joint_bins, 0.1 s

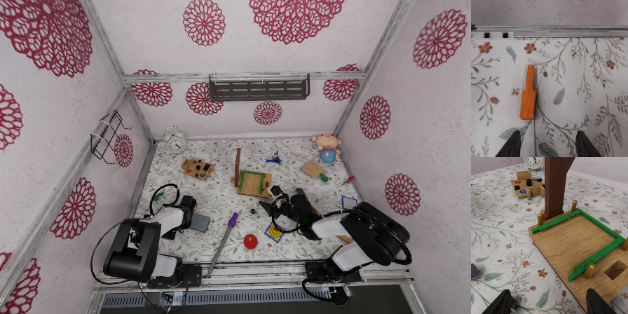R joints 34 88 16 51 -10 -3, 285 -74 94, 66 66 -35, 71 -71 0, 60. L joints -11 81 27 -39 -49 -98, 182 400 45, 13 75 -65, 99 -11 7, 46. Camera -133 65 891, 64 -1 -77, -3 -100 -1

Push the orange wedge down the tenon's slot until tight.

128 128 128 128 128 128 158 127 128 128 129 128 128 120
